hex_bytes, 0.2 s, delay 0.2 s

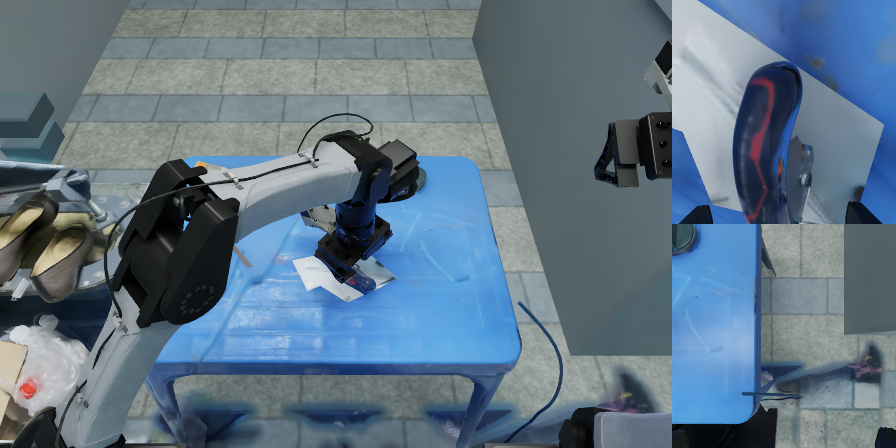R 353 381 357, 0 90 45, 100 -1 1, 92. L 29 651 394, 1 100 1, 66 -1 75, 66. Camera 692, 0 81 59, 100 0 0

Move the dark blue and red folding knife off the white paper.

8008008008008008000008037FA8258008008004AD
